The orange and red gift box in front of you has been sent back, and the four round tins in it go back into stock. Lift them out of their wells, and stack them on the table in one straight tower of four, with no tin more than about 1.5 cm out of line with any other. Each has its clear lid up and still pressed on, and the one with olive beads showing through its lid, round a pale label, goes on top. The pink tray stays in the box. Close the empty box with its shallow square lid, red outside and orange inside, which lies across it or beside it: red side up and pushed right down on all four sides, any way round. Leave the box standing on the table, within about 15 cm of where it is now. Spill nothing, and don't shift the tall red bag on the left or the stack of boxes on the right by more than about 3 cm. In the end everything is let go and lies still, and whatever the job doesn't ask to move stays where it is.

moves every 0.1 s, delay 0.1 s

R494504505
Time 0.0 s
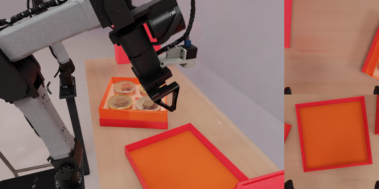C533 R514576356542590513532498405093 L462576524543589513532498405093

R488508511500501500500
R479512518500503499500
R475511524501505497500
R474510524501507496500
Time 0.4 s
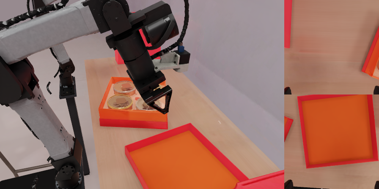C533 R507581362539591513534499406093 L462576524543589513532498405093

R476511523501509495500
R478513523501511496500
R478514523501512496500
R486509515502512496500
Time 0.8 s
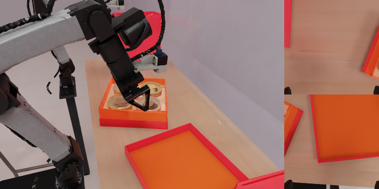C533 R496587371539591512533498406093 L462576524543589513532498405093

R486509514502512495500
R484510516502513495500
R477513523502511495500
R484509516502511495500
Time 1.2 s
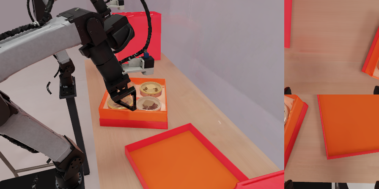C533 R488592378540591510530497405093 L462576524543589513532498405093

R485509515502513495500
R484510516502514495500
R478514521502512496500
R485512515501512496500
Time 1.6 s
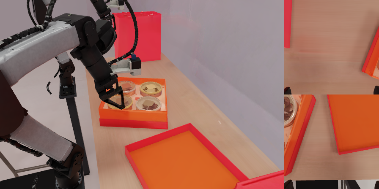C533 R480596386542590509526498403093 L462576524543589513532498405093

R485512514501513496500
R483512516501512495500
R477516520501511496500
R483513514500510496500
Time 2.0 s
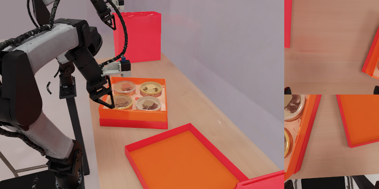C533 R471602393543590506520497402093 L462576524543589513532498405093

R484512514501511496500
R483512517502511495500
R477515521501510495500
R483511517502509495500
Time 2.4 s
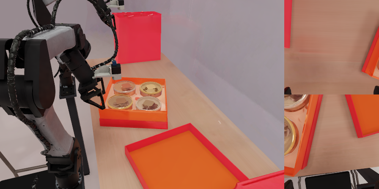C533 R463609400544590502514495401093 L462576524543589513532498405093

R484510519503509495500
R482508521504509495500
R477510527503508495500
R482507523503507496500
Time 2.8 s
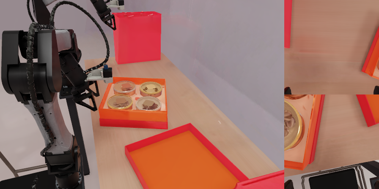C533 R456614405545589499509495401093 L462576524543589513532498405093

R483506524504507496500
R482507524504507496500
R476510529503506496500
R482508522502505496500
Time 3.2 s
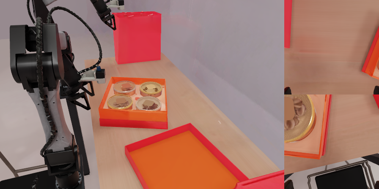C533 R448619414546589498504496400093 L462576524543589513532498405093

R490508526502506496500
R495507530502507496500
R496509536502506496500
R503512537501506496500
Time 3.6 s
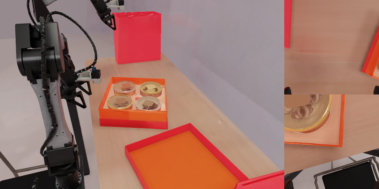C533 R444623423547588497499498400093 L462576524543589513532498405093

R510513536500505496500
R514511533500505496500
R516518524500503496500
R514522514500501496500
